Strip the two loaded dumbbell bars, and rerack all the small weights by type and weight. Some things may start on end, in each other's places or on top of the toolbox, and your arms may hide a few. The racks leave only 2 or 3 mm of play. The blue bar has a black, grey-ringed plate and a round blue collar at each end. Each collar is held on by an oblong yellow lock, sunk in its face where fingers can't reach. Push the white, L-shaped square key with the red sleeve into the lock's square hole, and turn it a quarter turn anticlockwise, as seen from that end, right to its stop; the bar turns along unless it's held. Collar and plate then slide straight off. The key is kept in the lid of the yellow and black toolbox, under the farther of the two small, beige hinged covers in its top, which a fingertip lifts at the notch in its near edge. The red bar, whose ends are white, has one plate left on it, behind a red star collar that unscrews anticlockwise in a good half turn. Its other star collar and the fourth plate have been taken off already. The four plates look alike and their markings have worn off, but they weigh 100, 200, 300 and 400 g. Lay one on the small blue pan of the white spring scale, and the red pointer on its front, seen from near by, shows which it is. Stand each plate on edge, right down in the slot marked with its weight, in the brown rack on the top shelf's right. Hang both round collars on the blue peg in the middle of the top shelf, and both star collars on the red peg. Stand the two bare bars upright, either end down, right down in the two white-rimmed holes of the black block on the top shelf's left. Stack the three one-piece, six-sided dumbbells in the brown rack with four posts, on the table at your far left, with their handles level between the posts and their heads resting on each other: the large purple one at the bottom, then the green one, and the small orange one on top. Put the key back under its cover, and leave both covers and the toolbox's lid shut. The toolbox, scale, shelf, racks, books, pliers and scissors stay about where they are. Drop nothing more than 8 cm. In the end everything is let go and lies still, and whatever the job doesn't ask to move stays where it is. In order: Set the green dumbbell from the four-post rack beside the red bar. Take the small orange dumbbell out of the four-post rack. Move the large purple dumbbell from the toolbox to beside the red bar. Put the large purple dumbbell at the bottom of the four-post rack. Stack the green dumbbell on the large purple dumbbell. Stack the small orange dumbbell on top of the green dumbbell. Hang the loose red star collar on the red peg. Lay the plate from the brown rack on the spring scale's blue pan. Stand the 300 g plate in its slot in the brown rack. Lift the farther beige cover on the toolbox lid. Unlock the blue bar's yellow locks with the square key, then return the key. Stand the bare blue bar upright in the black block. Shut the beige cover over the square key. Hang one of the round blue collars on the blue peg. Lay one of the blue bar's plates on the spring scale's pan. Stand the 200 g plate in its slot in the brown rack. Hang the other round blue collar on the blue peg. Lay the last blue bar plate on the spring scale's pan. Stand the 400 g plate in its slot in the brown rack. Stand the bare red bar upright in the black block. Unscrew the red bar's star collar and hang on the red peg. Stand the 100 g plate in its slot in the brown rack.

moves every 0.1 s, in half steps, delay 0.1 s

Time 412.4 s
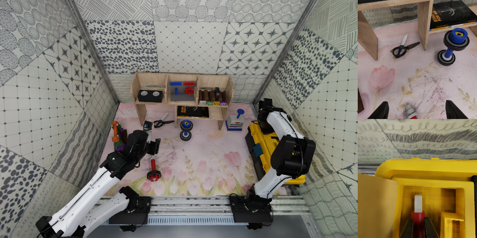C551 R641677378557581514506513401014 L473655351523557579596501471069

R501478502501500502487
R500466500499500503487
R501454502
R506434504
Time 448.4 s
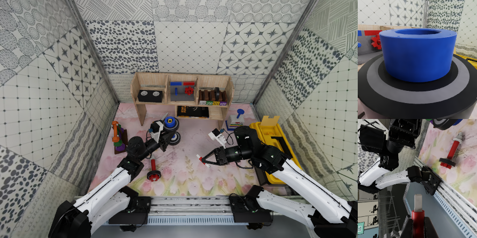C551 R531642315409542497540587530014 L498643356575496565565487425024

L496488501423508424490
L496488501423508424490
L496488501423508424490
L496488499425508424490
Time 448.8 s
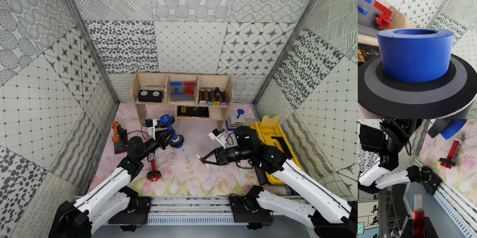C551 R531642315409542497540587530014 L498644356575496566549438439024

L496488499425508425490
L496490499426508427490
L496490499437506436490
L496490501449504445490
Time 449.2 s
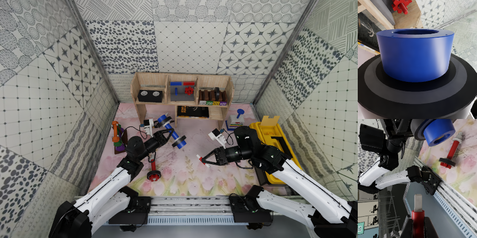C551 R531642315409542497540587530014 L498645356575496566521407470024

L497486499460504456490
L501480497469504462490
L499480498482502472490
L499482498494502481490
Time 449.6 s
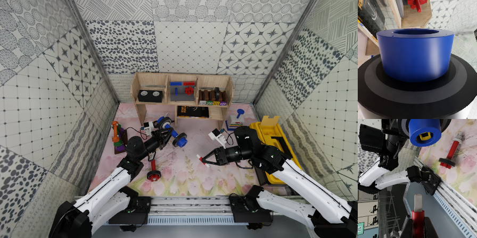C551 R531642315410543497540587530014 L498645356575496566501400493024

L499482498501500489490
L499482498506500494490
L499482498509500495490
L499482498509500495490
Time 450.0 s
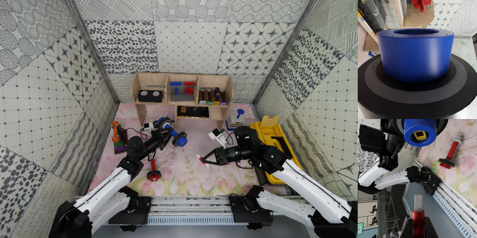C551 R531642315410543498540587530014 L498645356575496565496400498024

L499482498509500495490
L499486498508500498490
L500490500
L500494500
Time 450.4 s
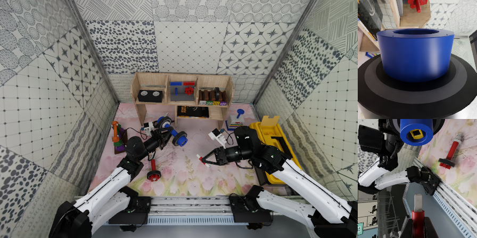C551 R531642315410543498540587530014 L498643356575494565495400496024

L500494500
R476476516488496523490 L497532497480498523490
R454452532475492546490 L495572491459498547490
R448476546459494555490 L497536499452498558490
R451502550450494558490 L502486506455500557490
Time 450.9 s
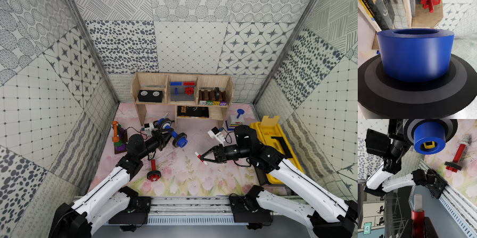C551 R528641319406533496531592524014 L498648356575509565506400507024

R459504541457494548490 L497466499467502548490
R462476533472494543490 L492478488474502542490
R467442521493492536490 L486520477477500533490
R473444513502492525490 L488548477477500526490
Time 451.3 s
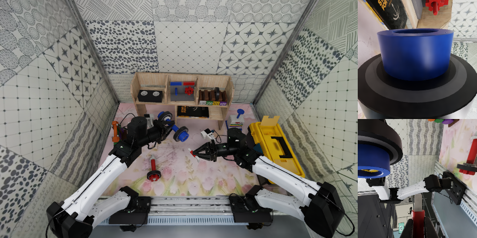C551 R522649327401514493514599500014 L499637358571529564524404517024

R484462503502492514490 L490550482479500519490
R489476499501494508490 L492532488485502513490
R492478496500494506490 L495514491494502508490
R492480496499494504490 L498502492
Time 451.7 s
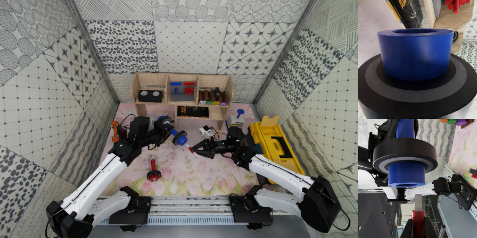C551 R520645329401508493508600501014 L497644356568541561531409526024

R492484496499494504490 L498494494
R492486496499494503490 L499492496
R494486496 L499490498
R497488497 L500492500
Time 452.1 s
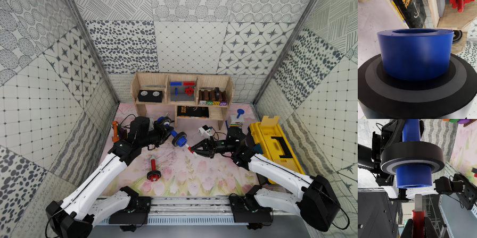C551 R520644329401507491507600500014 L497645355568543560534410527024

R499492498 L500496500
hold
hold
hold
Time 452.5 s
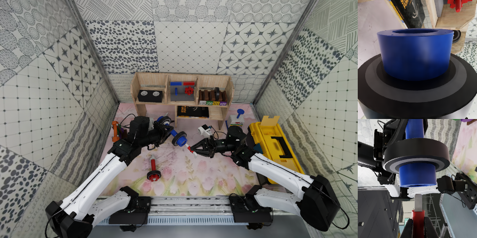C551 R519643328401506490506600501014 L497644355568542560533409526024

hold
R494500506
R489500510
R490500509
R491500511
R492498513
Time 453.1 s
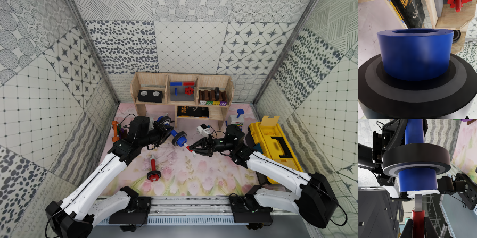C551 R518643329401506489506600500014 L497644355568542560533409526024

R488498514
R490500514
R491500511
R493500511
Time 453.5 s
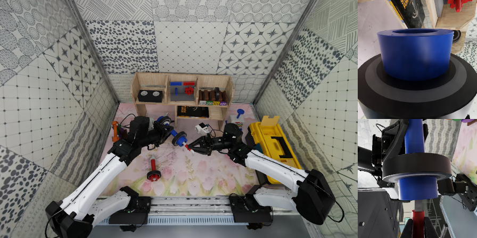C551 R516643331401506489506600500014 L497644355568542560533409526024

R496498508
R498500507
R498500507
R498500507
R498500507
R498500507
R499500504
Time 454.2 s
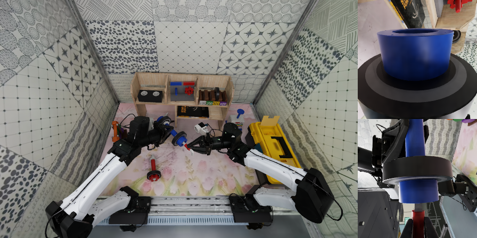C551 R516643331401506488506600500014 L497644355568542560533410526024

hold
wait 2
R497500505507502496490
R494500508513502489490
R493500511517504482490
